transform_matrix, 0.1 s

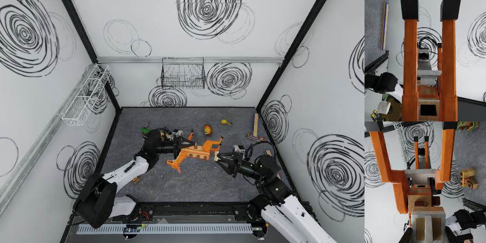R 172 -106 267, 45 89 -9, -23 1 -97, 30. L 234 12 265, 5 -100 -3, 22 -2 97, 32. Camera -126 65 886, 64 -1 -77, 0 -100 1
right matrix: 0.865 -0.230 0.446 0.172 -0.456 0.014 0.890 -0.106 -0.211 -0.973 -0.093 0.267; gripper: 0.030
left matrix: 0.973 0.224 0.053 0.234 0.058 -0.015 -0.998 0.012 -0.222 0.975 -0.028 0.265; gripper: 0.032

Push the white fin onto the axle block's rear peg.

right matrix: 0.869 -0.208 0.448 0.171 -0.454 0.023 0.891 -0.106 -0.195 -0.978 -0.075 0.272; gripper: 0.018
left matrix: 0.975 0.218 0.044 0.231 0.049 -0.021 -0.999 0.011 -0.216 0.976 -0.031 0.265; gripper: 0.018
